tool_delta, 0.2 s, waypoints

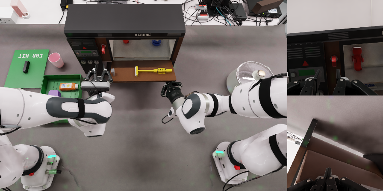R 156 859 450, -28 38 88, -86 31 -41, 1. L -198 752 475, -3 1 100, 100 8 3, 33. Camera 1049, 3 92 39, 100 -3 0

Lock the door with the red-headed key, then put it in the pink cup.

R464470492501500500499 L500500500500500500501
